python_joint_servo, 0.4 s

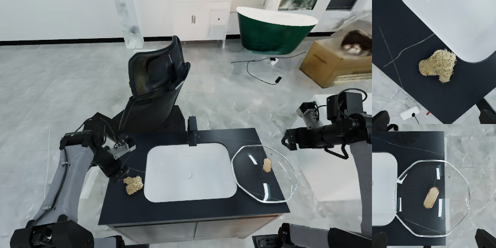R joints -13 75 100 -85 -6 -11, 272 -349 313, 50 1 -87, 1 -100 -1, 92. L joints 6 82 80 -78 11 52, 274 312 185, 18 -16 -97, -72 -69 -2, 92. Camera -62 64 808, 66 -4 -75, -6 -100 0
right.servo_j([-0.226, 1.315, 1.744, -1.477, -0.109, -0.197])
right.gripper.move(0.092)
left.servo_j([0.108, 1.427, 1.392, -1.357, 0.191, 0.904])
left.gripper.move(0.092)

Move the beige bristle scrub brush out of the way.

left.servo_j([0.005, 1.543, 1.197, -1.167, 0.207, 1.285])
